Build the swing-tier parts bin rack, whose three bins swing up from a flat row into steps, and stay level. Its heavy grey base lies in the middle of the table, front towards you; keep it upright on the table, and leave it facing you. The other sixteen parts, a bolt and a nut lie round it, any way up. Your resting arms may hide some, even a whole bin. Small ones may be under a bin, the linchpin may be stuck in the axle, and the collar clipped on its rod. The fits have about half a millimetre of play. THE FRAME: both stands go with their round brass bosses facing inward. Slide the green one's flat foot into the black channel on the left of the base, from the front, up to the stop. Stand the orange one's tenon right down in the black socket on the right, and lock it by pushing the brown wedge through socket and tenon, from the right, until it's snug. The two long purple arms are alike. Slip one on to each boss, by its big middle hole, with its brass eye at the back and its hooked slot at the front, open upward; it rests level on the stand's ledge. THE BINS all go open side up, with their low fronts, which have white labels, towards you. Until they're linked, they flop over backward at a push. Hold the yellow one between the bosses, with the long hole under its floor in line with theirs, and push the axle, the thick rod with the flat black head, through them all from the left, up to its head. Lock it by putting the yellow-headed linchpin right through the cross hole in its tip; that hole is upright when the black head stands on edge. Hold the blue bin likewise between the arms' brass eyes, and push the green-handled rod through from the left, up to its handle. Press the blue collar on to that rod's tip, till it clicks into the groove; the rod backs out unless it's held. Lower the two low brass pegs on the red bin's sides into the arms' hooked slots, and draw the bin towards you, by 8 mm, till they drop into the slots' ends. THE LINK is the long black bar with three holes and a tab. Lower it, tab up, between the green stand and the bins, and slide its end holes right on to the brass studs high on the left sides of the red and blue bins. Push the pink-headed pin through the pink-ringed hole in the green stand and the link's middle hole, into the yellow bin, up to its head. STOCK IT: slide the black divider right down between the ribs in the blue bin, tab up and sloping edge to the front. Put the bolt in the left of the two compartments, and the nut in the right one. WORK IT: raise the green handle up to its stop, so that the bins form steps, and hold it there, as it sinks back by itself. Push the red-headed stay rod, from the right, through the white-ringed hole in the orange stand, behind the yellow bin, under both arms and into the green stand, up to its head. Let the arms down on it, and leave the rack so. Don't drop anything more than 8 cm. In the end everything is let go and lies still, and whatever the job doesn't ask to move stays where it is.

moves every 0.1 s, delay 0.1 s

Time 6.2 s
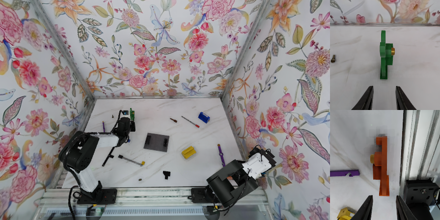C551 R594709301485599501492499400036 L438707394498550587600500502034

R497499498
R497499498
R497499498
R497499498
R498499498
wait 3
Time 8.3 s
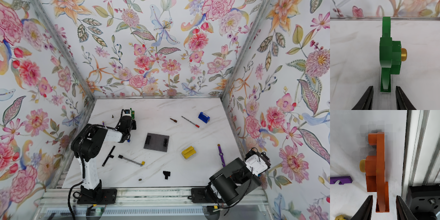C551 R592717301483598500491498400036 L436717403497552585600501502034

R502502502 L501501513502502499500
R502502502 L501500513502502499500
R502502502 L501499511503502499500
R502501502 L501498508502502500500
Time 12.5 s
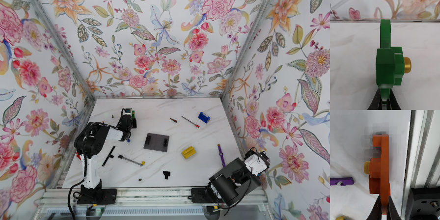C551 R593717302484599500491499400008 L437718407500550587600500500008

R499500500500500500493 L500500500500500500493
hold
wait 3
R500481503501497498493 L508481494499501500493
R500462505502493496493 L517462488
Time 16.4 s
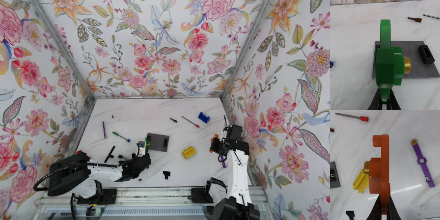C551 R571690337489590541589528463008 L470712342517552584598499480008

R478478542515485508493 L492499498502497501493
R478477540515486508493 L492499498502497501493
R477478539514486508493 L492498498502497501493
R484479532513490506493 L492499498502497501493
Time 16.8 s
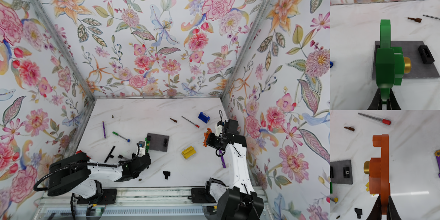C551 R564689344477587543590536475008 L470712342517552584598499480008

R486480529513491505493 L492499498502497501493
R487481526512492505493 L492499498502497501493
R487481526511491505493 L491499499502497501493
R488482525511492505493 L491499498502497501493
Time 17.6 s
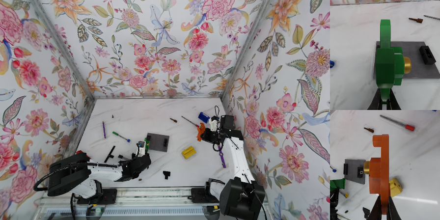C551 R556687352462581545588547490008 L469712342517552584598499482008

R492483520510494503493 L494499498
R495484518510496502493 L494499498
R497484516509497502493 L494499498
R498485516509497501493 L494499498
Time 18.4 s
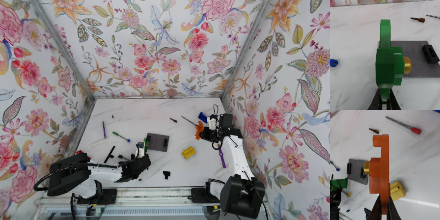C551 R554686354459579545587549494008 L468712341515551585599500483008

R498486514508497501493 L500497500
R498486514508498501493 L500497500
R498486514508498501493 L500497500
R498486514508498501493 L500497500
R499486514508498501493 L500497500
R499486514508498501493 L500497500
R499487512507498501493 L500498500
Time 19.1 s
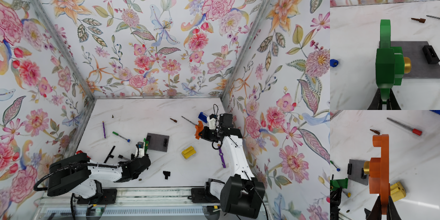C551 R554686355459579546587549495008 L468712341514551585599500483008

R499489510506498501493
R499490510505498501493
R500490510505498501493
R500490510505498500493
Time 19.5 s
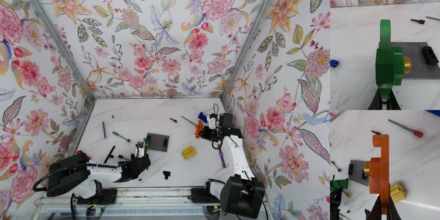C551 R554685355458578546587549496008 L468712341515550585599500483008

R500490509505499500493
R500491509505499500493
R500491508505499500493
R500491508505499500493
R500491508505499500493
R500491508505499500493
R500491508505499500493
R500491508504499500493
R500493506504499501493
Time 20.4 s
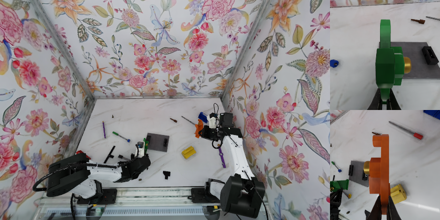C551 R554685356458577547587549497008 L468712341515550585599500483008

R500496504
hold
hold
hold
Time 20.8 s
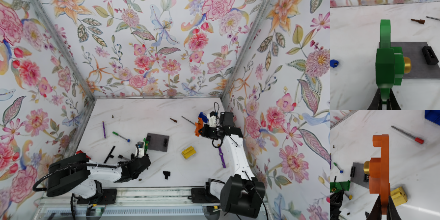C551 R553683357457576550587550499008 L468712341515550585599500483008

hold
L499502502
L499504504
L499505505
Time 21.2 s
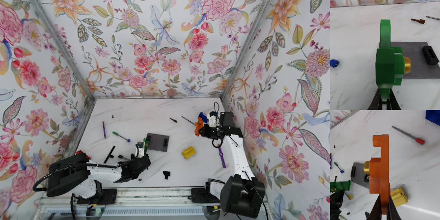C551 R553682358457575550587550500008 L468712341515550585599500483008

R500502499 L501506506
L501508507501500500493
L500511507
L501511507
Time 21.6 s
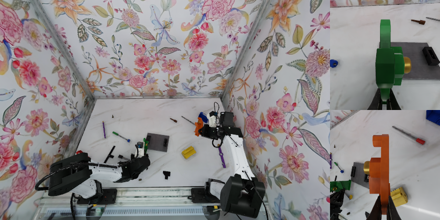C551 R553682358457575550587550500008 L468713342515549586599499484008

L501509508
L502506509
L502505508
L503505508
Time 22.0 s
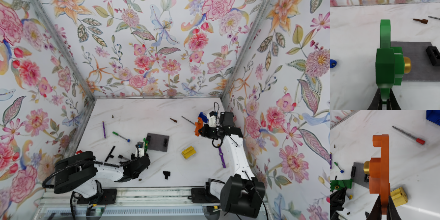C551 R553682358456575550587550500008 L467715343514549586599499484008

L503505507
L503505506
L504505504
L505505503499503501493
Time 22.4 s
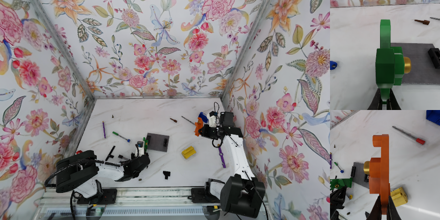C551 R553682358456575550587550500008 L467715345513548587599500485008

L504505503499502501493
L504505503
L504504503
L504504503
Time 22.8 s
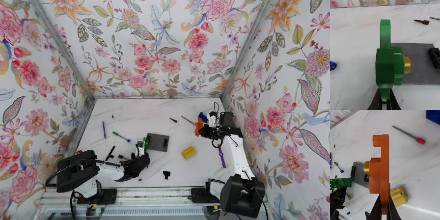C551 R553683357456575549587550500008 L467715345513548587599500485008

L504504503
L504504503
L504504503
L504504503
L504503503
L504500502
L504500501
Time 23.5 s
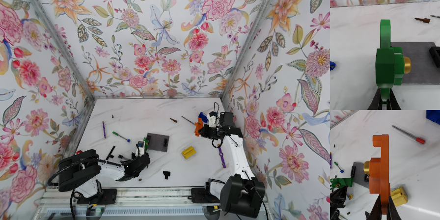C551 R553683357456575549587550500008 L467716345513549586599501484008

L503500501
L502500501
hold
hold
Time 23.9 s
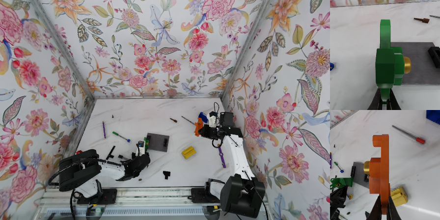C551 R553683357456575549587550500008 L468716346514549586599501484008

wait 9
L500500501
L500500502
L500500503
L500500503
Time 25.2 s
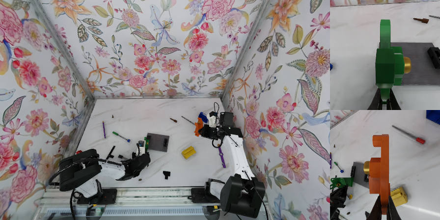C551 R553683357456575549587550500008 L468716346515549586599500483008

L500500503
L501500503
L501500505
L501500507
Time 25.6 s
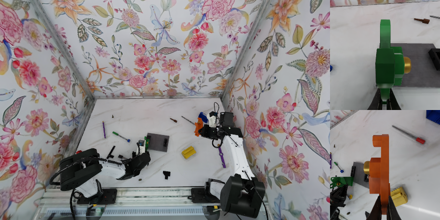C551 R553683357456575549587550500008 L468716347514549586599500484008

L501500507
L502500507
L502500508
L502500507
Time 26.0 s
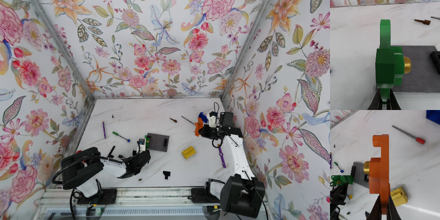C551 R553683357456575549587550500008 L468716349514549586599500484008

L501500507
L501500507
L501500507
L502500508
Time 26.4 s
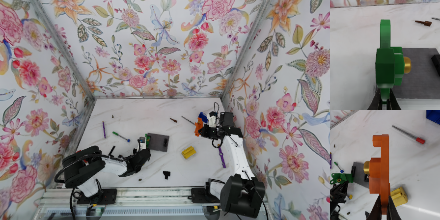C551 R553683357456575549587550500008 L469716351514549586599500484008

L502500508
L502500507
L501500507
L501500507501501500493
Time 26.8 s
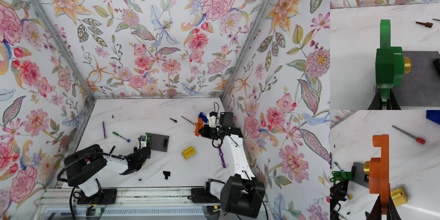C551 R553683357456575549587550500008 L469716354514549586599500484008

L501500507
L502500507
L502500508
L502500507
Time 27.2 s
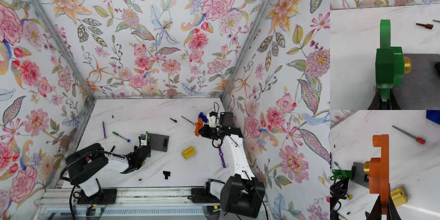C551 R553683357456575549587550500008 L469716357514549586599500483008

L502500507
L502500508
L502500507
L502500507
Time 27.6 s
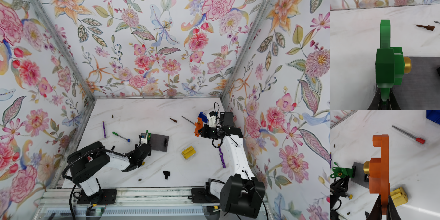C551 R553683357456575549587550500008 L470716359514549586599500484008

L501500508
L501500507501500500493
L501500505
L501500503
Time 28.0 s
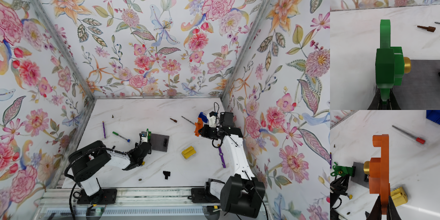C551 R553683357456575549587550500008 L470716361514549586599500483008

L500500500500500500493
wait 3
L499499499
L499498498
L499498498500500500517
L499498498500500500517
L499498498500500500514
L499498498
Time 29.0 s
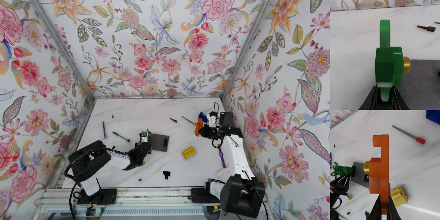C551 R553683357456575549587550500008 L470716361514549586599501483023

L499498498
L499498498
L499498499
L499498499
R494512508499500493493 L500496495
R489523516499500487493 L501495492
R489526520500500485493 L502495491
R490527525503503482494 L499491488500500500500
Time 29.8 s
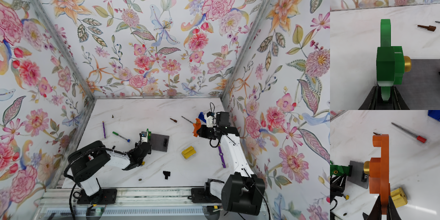C551 R550687358459579546589545501008 L470716361514549586599501483023

R492525531506505479493 L497489484
R493519529507506481493 L496489484
R489517531510507481493 L492487482498500502500
R487516532514509479493 L488487480495500504500
